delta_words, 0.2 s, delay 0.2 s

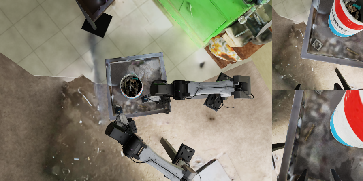R 91 1308 33, -41 89 -17, -31 4 95, 32. L -67 1219 -85, -20 90 38, 95 8 30, 44. Camera 1426, 0 100 5, 100 0 0

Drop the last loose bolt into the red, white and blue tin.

R left 28 down 33 near 28 tipnear 2 cw 2 tipleft 1 open 1 L right 5 up 6 near 13 cw 1 tipleft 2 open 1
